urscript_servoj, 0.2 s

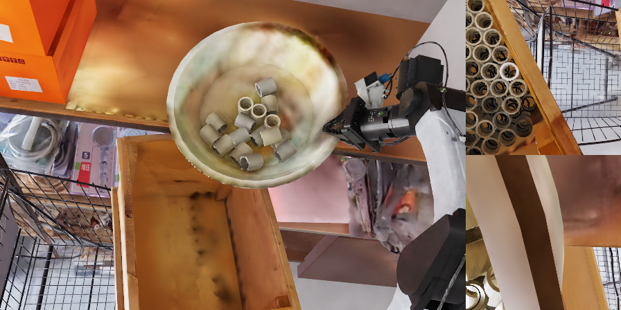R joints -14 114 111 -66 -33 11, 460 -331 99, 42 46 -78, -18 -80 -57, 14. L joints 12 78 97 -85 7 12, 275 347 190, 43 -3 -90, -4 -100 2, 92. Camera 5 15 720, 53 -19 -83, -10 -98 16
servoj([-0.2428, 1.9904, 1.9305, -1.1476, -0.5796, 0.1894]) # right
rq_move(217) # right
servoj([0.2043, 1.3615, 1.6992, -1.4808, 0.1187, 0.2125]) # left
rq_move(0) # left

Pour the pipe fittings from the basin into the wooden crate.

servoj([-0.2719, 1.8946, 1.9033, -1.1409, -0.6045, 0.0855]) # right
rq_move(255) # right
